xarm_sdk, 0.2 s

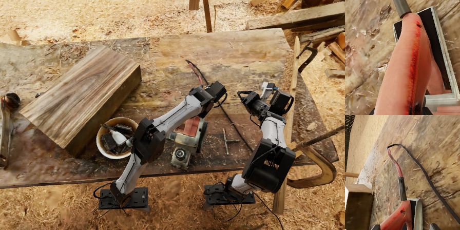R 392 -310 166, 81 41 -43, -16 -54 -83, 45. L 377 -100 121, 48 9 -87, -54 -75 -38, 40. Camera -105 10 971, 46 -1 -89, -4 -100 -1
right.set_servo_cartesian([392.3, -310.2, 165.5, -117.3, -21.4, -52.3])
right.set_gripper_position(406)
left.set_servo_cartesian([376.9, -99.6, 121.4, -156.3, -18.2, -43.9])
left.set_gripper_position(358)

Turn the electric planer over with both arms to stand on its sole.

right.set_servo_cartesian([389.0, -304.0, 183.0, -116.0, -25.0, -48.1])
right.set_gripper_position(409)
left.set_servo_cartesian([391.0, -90.1, 115.5, -150.5, -16.3, -43.1])
left.set_gripper_position(0)
